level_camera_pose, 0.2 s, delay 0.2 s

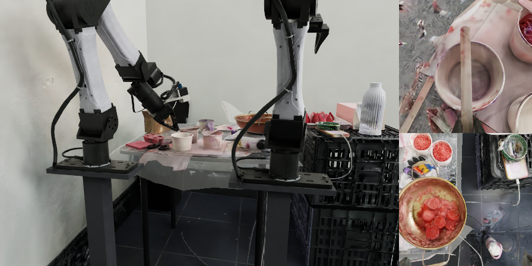R 286 -57 883, 10 89 45, 98 -2 -19, 92. L -83 190 968, 59 77 24, 35 2 -94, 8. Camera 248, 0 21 98, 100 0 0
R571486471510589545598498481092 L479548492559577524535502406008

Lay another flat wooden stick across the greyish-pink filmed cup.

L480547492560577524534502406026
